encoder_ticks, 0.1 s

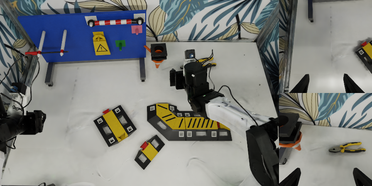R joints 22 101 59 12 17 6, 478 -164 145, 86 5 -50, 8 -100 4, 89. L joints 19 57 58 -57 12 16, 252 356 218, 57 -1 -82, -1 -100 0, 58. Camera -10 -2 861, 48 2 -88, 1 -100 -2
2294,3196,2720,2180,2241,2118,89,2265,2698,2711,1399,2184,2227,58

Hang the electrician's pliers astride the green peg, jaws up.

2187,3350,3003,1805,2119,2110,75,2265,2698,2711,1399,2184,2227,58
